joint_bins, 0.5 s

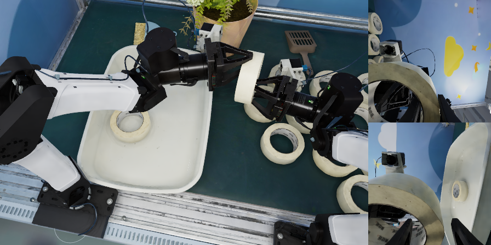R joints 13 82 28 46 -64 77, 280 -87 214, 22 97 -5, 9 -7 -99, 50. L joints -40 90 49 47 34 -95, 288 -59 303, 27 -96 10, -1 10 100, 23. Camera -117 -1 746, 47 9 -88, 19 -98 0

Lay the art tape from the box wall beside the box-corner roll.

135 131 129 131 136 129 137 129 127 128 126 130 128 0
